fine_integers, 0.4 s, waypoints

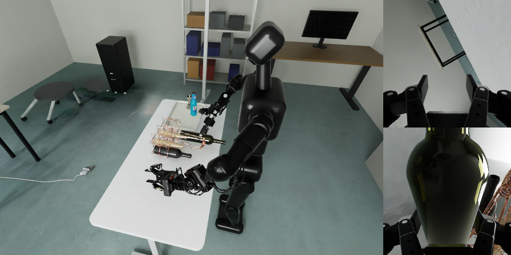R 326 -65 40, 32 68 -66, 0 70 72, 71. L 504 382 136, 95 -9 -30, -23 47 -86, 57. Camera 101 954 1020, 21 -74 -64, -96 -27 0
32561,-6513,4046,1782,26162,11072,7117,50365,38165,13609,-9548,17136,-8193,5691

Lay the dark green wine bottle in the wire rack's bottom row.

38904,-6249,4028,1782,26130,11123,2994,50352,38137,13594,-9552,17147,-8189,5660
